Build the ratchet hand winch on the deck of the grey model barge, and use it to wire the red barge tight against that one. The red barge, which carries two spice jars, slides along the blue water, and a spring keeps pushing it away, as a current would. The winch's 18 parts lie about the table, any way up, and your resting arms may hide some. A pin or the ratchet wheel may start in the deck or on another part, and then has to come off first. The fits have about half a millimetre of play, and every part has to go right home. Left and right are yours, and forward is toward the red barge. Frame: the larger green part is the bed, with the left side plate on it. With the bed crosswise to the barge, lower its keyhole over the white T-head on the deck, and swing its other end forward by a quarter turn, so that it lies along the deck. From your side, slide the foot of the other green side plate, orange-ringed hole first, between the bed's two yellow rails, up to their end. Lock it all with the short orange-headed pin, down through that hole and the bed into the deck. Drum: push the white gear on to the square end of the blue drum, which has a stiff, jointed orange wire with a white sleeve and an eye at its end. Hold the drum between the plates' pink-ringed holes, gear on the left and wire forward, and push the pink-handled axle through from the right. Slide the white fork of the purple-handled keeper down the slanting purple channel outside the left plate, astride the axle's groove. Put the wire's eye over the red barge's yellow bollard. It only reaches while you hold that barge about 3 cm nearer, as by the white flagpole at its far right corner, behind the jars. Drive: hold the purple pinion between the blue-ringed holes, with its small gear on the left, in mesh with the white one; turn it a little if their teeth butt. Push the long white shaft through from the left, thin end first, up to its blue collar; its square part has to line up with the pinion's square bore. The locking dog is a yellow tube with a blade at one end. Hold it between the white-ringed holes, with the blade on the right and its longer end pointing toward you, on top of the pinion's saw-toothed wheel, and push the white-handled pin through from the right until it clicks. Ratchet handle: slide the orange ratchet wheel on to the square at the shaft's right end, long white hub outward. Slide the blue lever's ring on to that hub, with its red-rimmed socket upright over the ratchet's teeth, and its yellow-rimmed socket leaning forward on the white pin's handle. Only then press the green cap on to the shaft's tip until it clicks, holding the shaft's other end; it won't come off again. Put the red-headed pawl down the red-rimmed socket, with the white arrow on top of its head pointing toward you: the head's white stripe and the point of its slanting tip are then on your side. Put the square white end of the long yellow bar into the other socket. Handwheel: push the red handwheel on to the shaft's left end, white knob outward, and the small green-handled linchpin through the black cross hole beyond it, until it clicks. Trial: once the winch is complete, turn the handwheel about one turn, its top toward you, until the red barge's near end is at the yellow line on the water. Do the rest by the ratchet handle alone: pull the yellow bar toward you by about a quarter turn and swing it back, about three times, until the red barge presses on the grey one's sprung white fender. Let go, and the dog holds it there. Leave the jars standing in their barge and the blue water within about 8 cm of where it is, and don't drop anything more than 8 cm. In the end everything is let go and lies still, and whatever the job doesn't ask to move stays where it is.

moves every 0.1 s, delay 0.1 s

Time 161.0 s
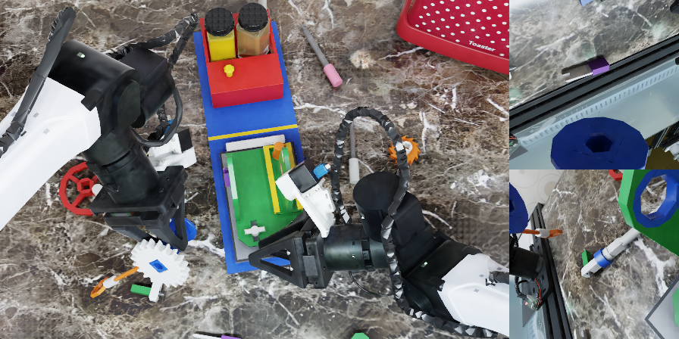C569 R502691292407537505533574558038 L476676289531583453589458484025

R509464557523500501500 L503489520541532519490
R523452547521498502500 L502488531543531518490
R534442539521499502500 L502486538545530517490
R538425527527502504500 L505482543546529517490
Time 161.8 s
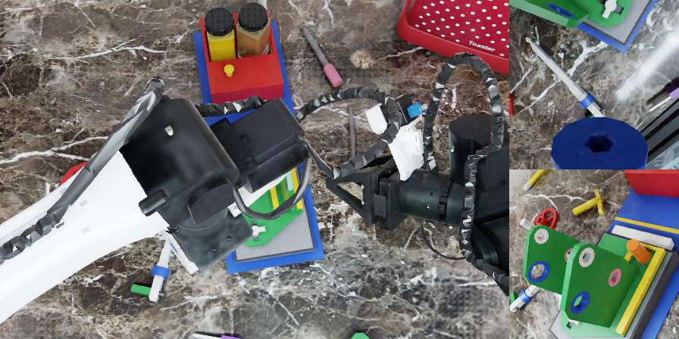C569 R528677312421548539561552560038 L485664293493599511555514418025

R509486548528509488500 L539458558555524510490
R502496569527508488500 L550457561556521505490
R497496581528507489500 L561456563558519500490
R493490583531505491500 L561469566554514495490
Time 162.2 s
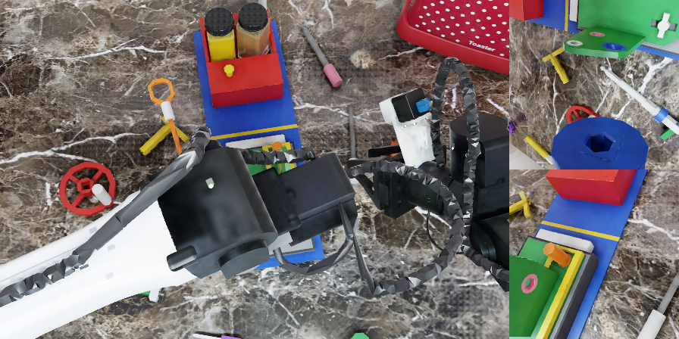C569 R537688323442561554580532551038 L490657300485587547522549416025

R489480586534504493500 L555481566549509493490
R486479579533502495500 L541493562541504492490
R484481571531500496500 L533492558537500489490
R481479558528497498500 L525487551533498486490
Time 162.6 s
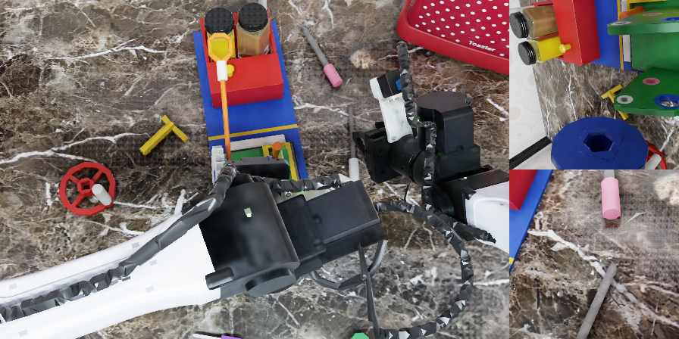C569 R543705341463567564591512540038 L498663310488571569499570428025

R478476551526496500500 L520482545531496484490
R474470542523493503500 L517476537528495483490
R471471533519491505500 L514471533526494482490
R469469524517489507500 L515465529524494481490
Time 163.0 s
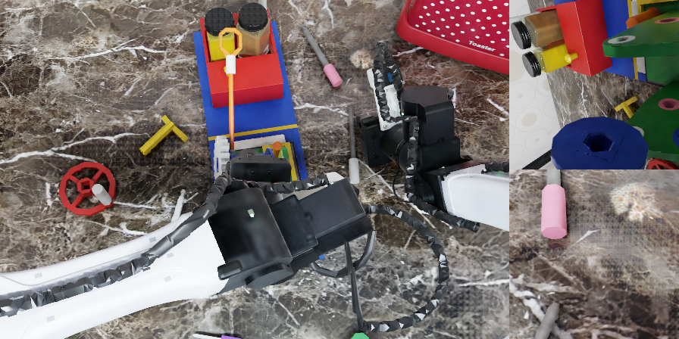C569 R546712351474565571594500534038 L497671316487565575492575434025

R468467518515488508500 L516463526523494481490
R468467514514488508500 L517462524522494481490
R467467513513487508500 L516463523521493481490
R467467513513487508500 L515464522521493481490
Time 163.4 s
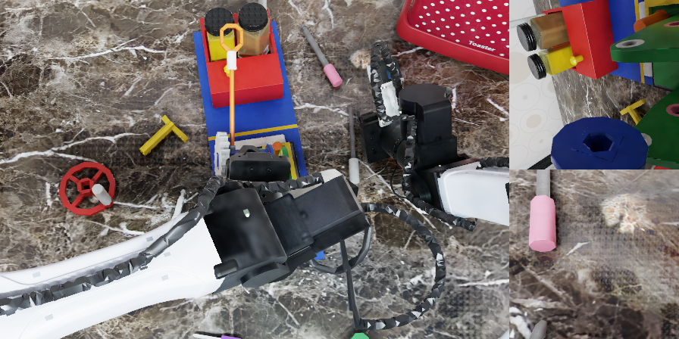C569 R547712353476563573594498533038 L497671318488563577492576436025

R467467513513487508500 L515464522521493481490
R468467513512488508500 L515466521520493482490
R472469512511489508500 L515470519518494483490
R479475509509492507500 L515476517515495485490
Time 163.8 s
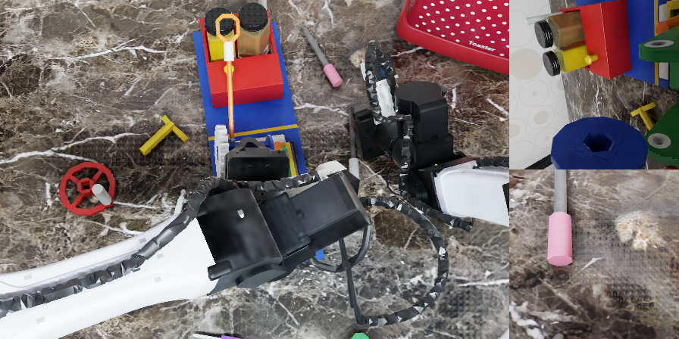C569 R543709355472560575593497537038 L498668319489558580496581441025

R487483505506494506500 L515481514512496486490
R492488502504496504500 L514485511509497488490
R495492501502498502500 L513488508507498489490
R498495500 L512491506505499491490
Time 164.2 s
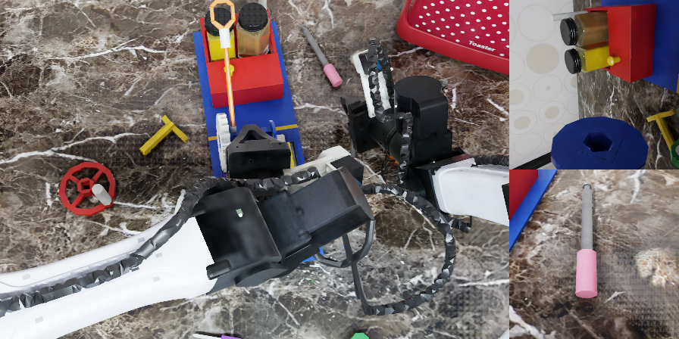C569 R539705356465554576591500542038 L498664322489552585502585448025

R500496500 L511494505503500492490
R501497500 L509496503502501494490
R501497501 L507498502501501496490
L504499501
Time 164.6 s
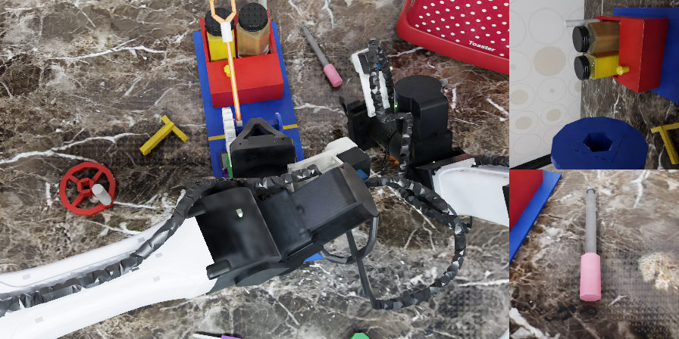C569 R539705356464553576590500543038 L501662323491549587508587451025

hold
hold
R501502499 L500502499
R501502499 L500502499
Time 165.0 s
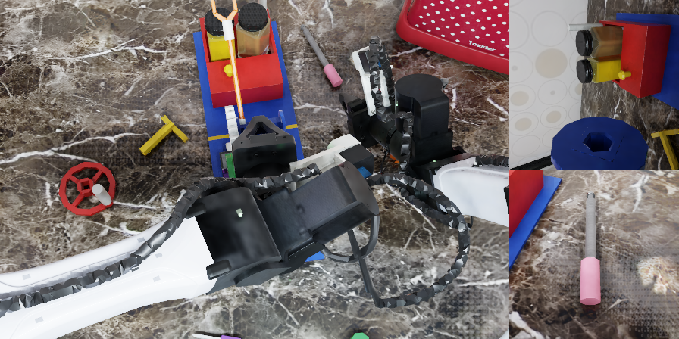C569 R538704357464553577590500543038 L501662324492549587509587452025

R501502499
R501502499 L500502499
hold
L500502499
hold
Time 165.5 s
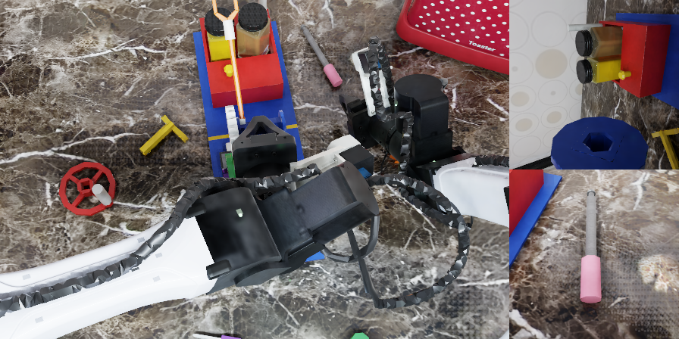C569 R538704356464553576590500543038 L501662324492549587509587452025

hold
hold
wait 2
R497502505501499500493
R494505509501499501493
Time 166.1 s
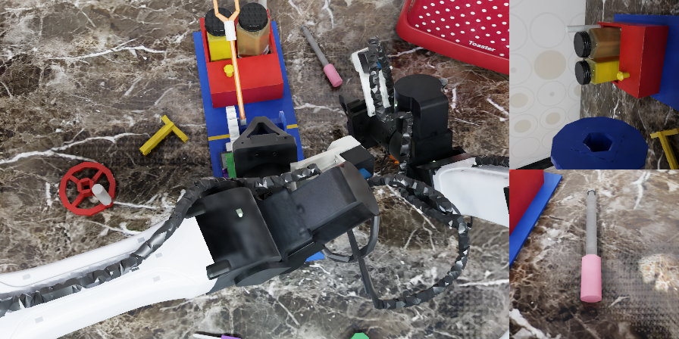C569 R538704356464554576590500543037 L502662323493549587509587451025

R491510516
R489519520
R489525521
R490525520
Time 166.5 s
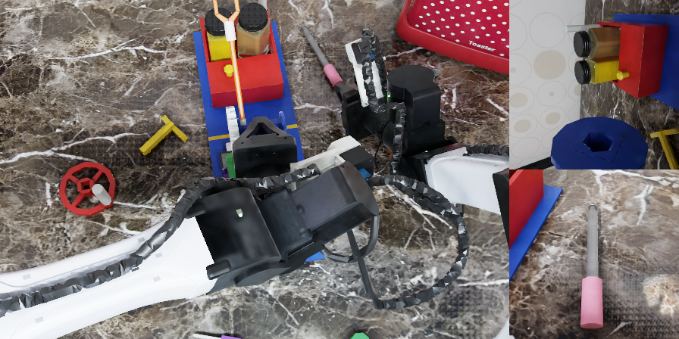C569 R536705361463552577590500544032 L501662323493549587509587451025

R491520517
R493517515
R495515512
R496514510
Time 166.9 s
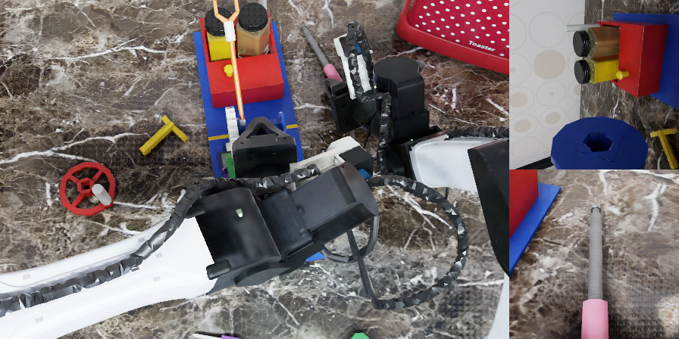C569 R533709367462553576590500545032 L501662323492550587508587451025

R498513506
R499512503
R500512501
R500512501
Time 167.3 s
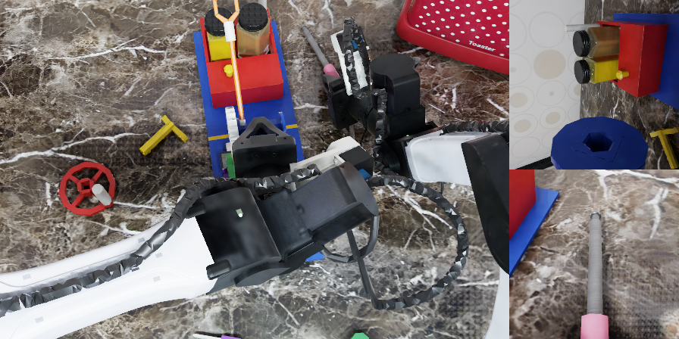C569 R532710368462552577590500544032 L501662323492550587508587451025

R500512501
R500510500
R500505500
hold
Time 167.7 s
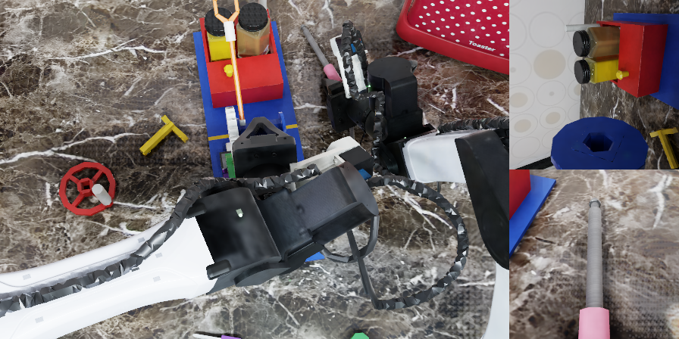C569 R532713368463553576590500544032 L501662323492550587508587451025

hold
hold
R501501500499499499468
R501502499499499499468
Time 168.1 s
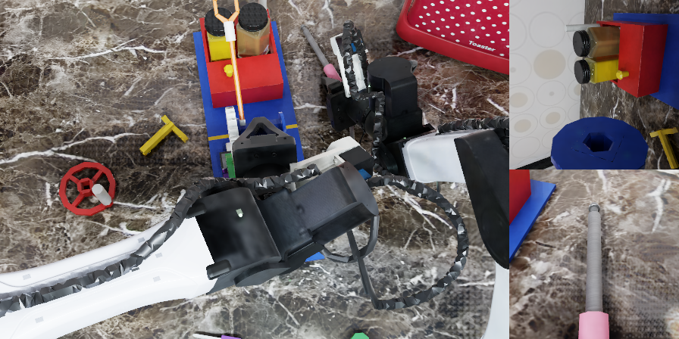C569 R532712369463552577590500544023 L501662323492550587508587451025

R501502499499499499486
R501502499499500499485
R501502499499500499485
R501502499
hold
R501502499
R501502499
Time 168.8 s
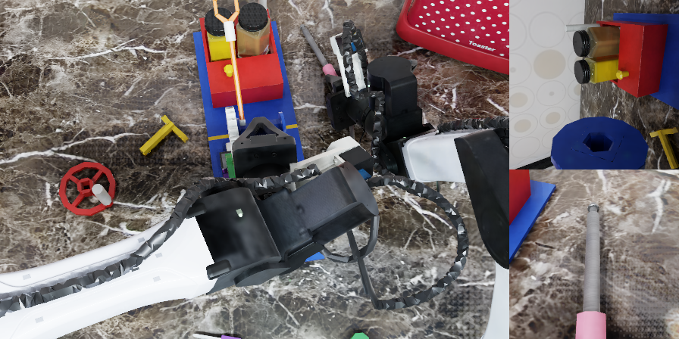C569 R532712369463552577590500544015 L501662323492550587508587451025

R500502499
R501502499
R501502499
R500501499
R500502499
R501502499
R501502499
R501502499
R501502499
R501498497498500499490 L502504501500500499490
R502495494496499499490 L504508502501500498490
R504487492494497497490 L505514502
R507480489492496495490 L506518502
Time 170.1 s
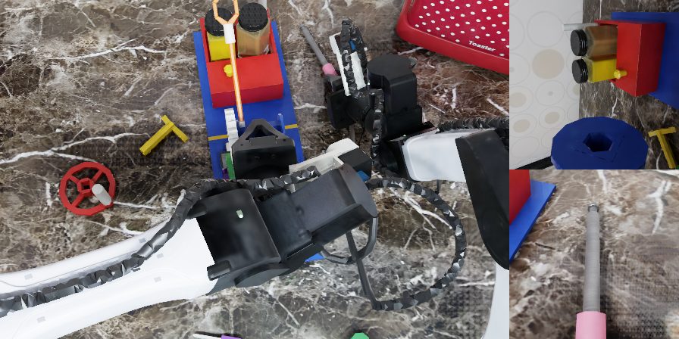C569 R532712369463554576590500544016 L501664323492550586508587451025

R512476485489490489490 L506517502
R518474483487485486490 L506516502500500499490
R523468477486479485490 L506511502
R524463471485476486490 L506507502
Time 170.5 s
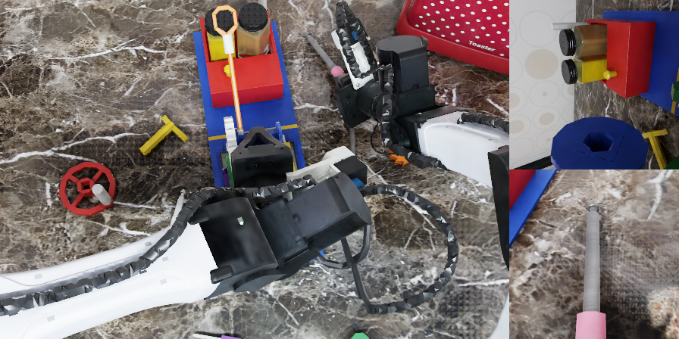C569 R537707365465567565586495551016 L501668323492550586508587451025

R520455462485472489490 L505507502
R516449456485470492490 L505508502
R508446449486468496490 L504508502
R503444445485467499490 L505507502
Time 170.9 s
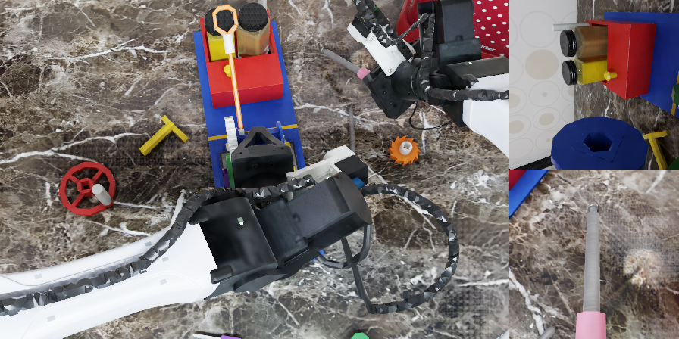C569 R545695358462581545571494570016 L501668323493550587509587451025

R494442441485466503490 L504507501
R488439439485465506490 L503506501
R485441436486462510490 L502505501
R483445434486460514490 L501502500
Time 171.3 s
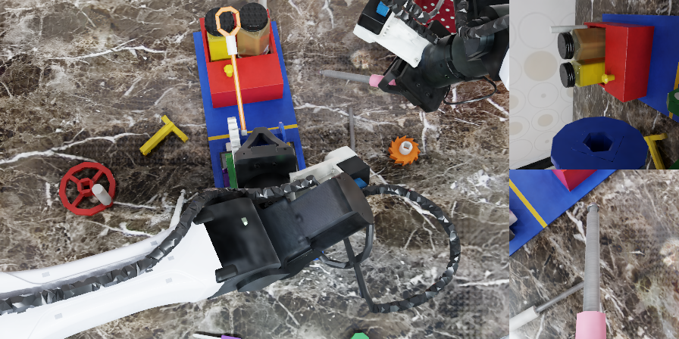C569 R545677347454586522546502589016 L502670323493550587509587451025

R492469434486460519490
R500490435485461523490
R512518439487468527490
R517533446490475531490
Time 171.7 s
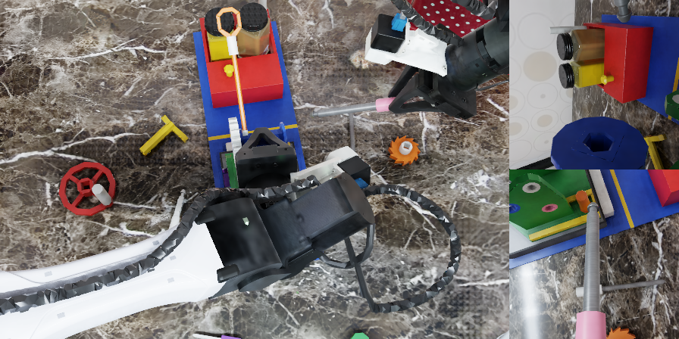C569 R546669333441580493509515598016 L502670324493550587509587451025

R514544459492484534490
R509546475495491534490
R496538500498496528490
R487530518499499522490
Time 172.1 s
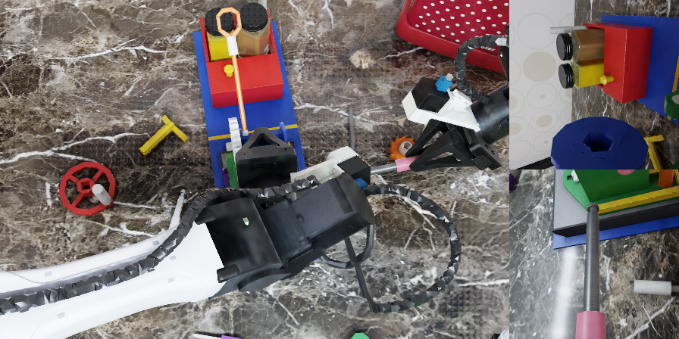C569 R554687320426561472488529595016 L502670324493550586509587451025

R480517527502501515490
R477509528502503511490
R473499516501503508490
R470494507499504507490
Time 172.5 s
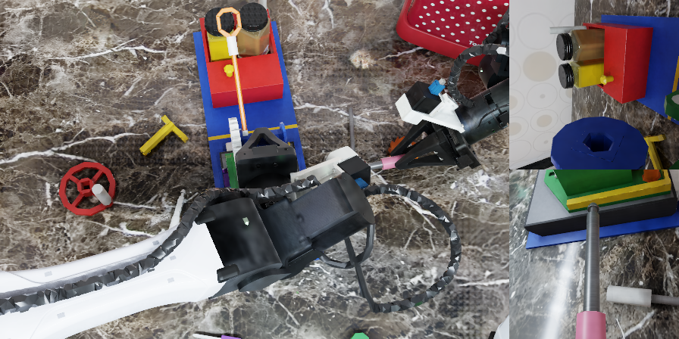C569 R551698327420553471482526595016 L502670324493550586509587451025

R471491499497504506490
R474490495495503506490
R482488495495504505490
R489486497496504505490
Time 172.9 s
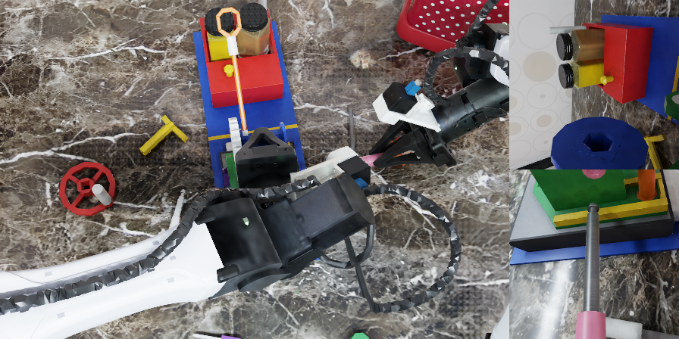C569 R544699328420552470480525595016 L502670324493550586509587451025

R493486497497505505490
R493485497497504505490
R494485496497504505490
R494484497497504505490
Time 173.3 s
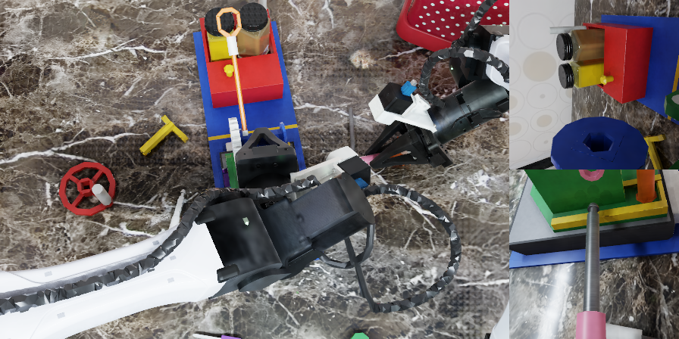C569 R543700328420552470481525595016 L502670324493550586509587451025

R494485497497504504490
R496488497498503503490
R497492497498501502490
R499497497
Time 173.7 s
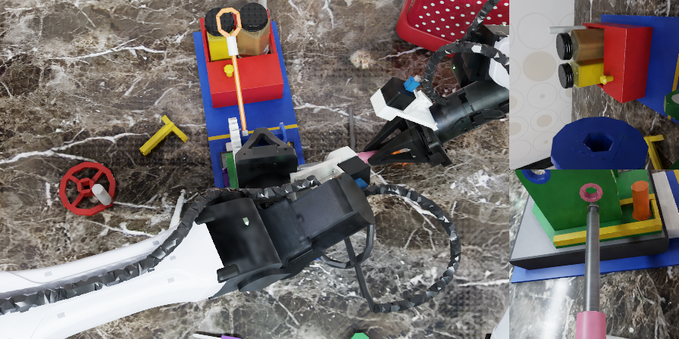C569 R542696328417549473483525595016 L502670323493550586509587451025

hold
hold
R500502500
R500502500
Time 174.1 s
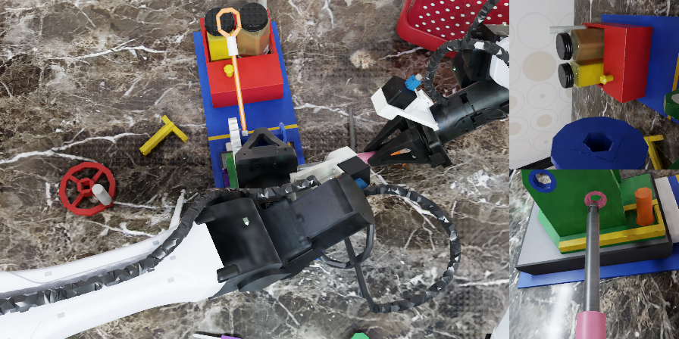C569 R541695327417548472483527595016 L502670323493550586509587451025

R500502501
R500502501
R501502501
R501502501
R501502501
R501502501
R501502501 L501503501
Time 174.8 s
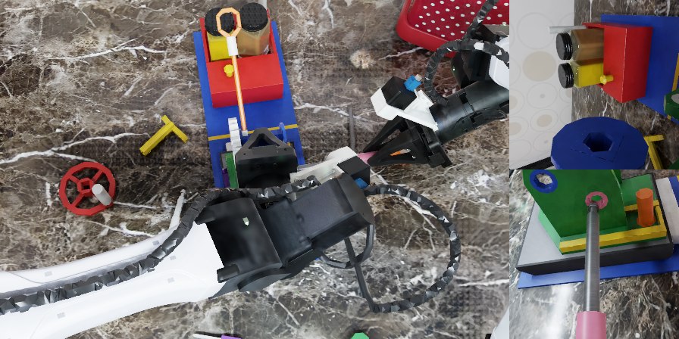C569 R541695327417548472483526595016 L502670323493550586509587451025

R501502501 L502507501501499499490
R500503500 L502510501
R500503500 L502512501
R501503499 L500509501
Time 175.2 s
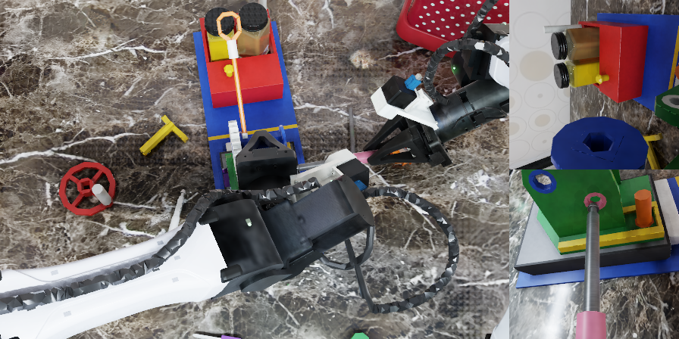C569 R541695327417548472483526595016 L502672323492550586508586450025

R501502499 L499505501502499499490
R500501499 L499502501
L498499501
L497499501
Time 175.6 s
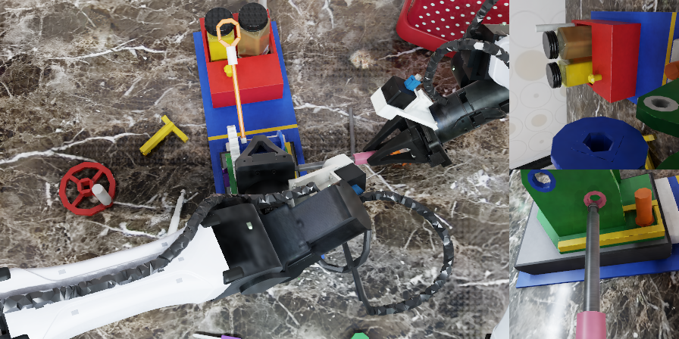C569 R541696327417548472483526595016 L501675323491550586508586450025

L497498501
L497497501
L497497501
L498497501
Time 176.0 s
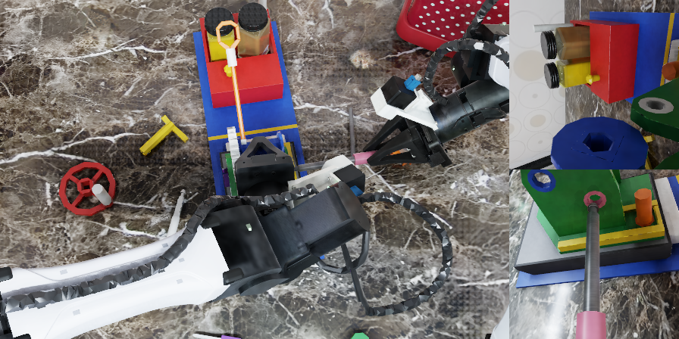C569 R541696327417548472483526595016 L501676323492550586508586450025

L498497501
L498498501
L498500501
L499502502
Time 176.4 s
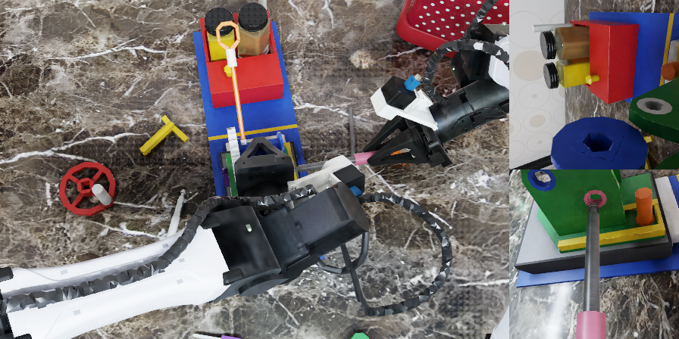C569 R541696327417548472483526595016 L501676323492550586508586450025

L499504502
L498506501
L498508501
L498506501
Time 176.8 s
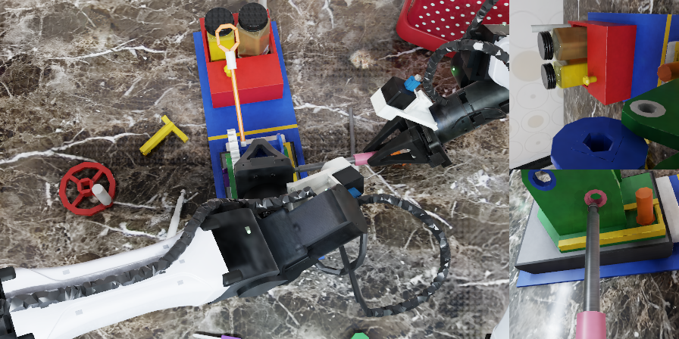C569 R541696327417548472483526595016 L501678323492550586509587451025

L498503501
L499502501
L498502501
L498501501
L498502501
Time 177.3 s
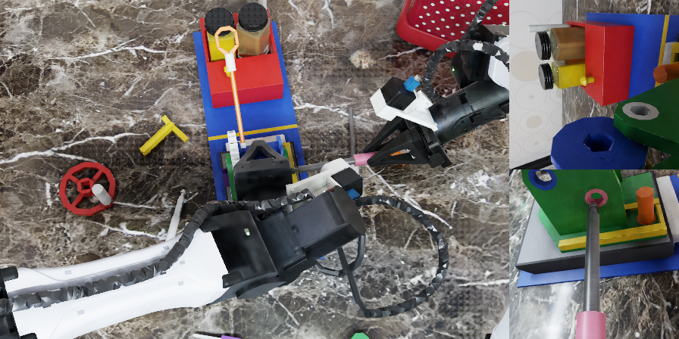C569 R541696327417548471483527595016 L501679323493550586509587451025

L498501501
L498501501
L498500501
L498499501
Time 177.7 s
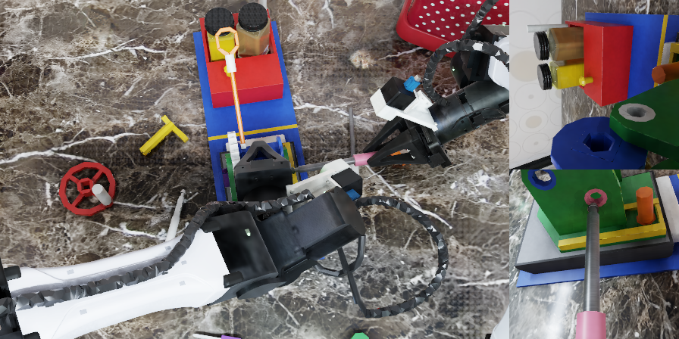C569 R541696327417548471483526595016 L501679323492550586509587451025

hold
L499499501
hold
L501502501500500500508
L503506501501500498500
L504513501
L505520501
